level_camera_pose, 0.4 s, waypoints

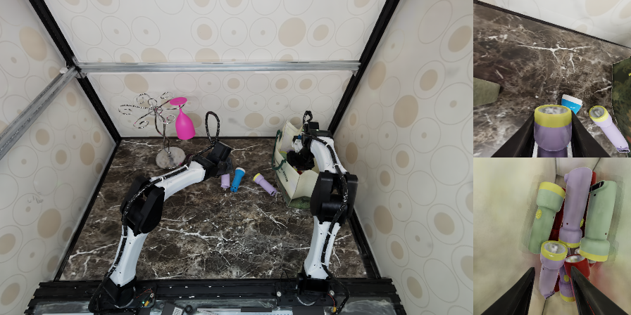R 253 762 581, -20 96 21, 98 19 5, 54. L -42 788 603, 22 76 61, 95 -30 2, 44. Camera 878, 1 77 64, 100 -1 0
R563691395480596521598519505054 L490697401522576561595470502044

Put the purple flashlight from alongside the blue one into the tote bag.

R566664389495595532600506497053 L495681396546561565581441498029
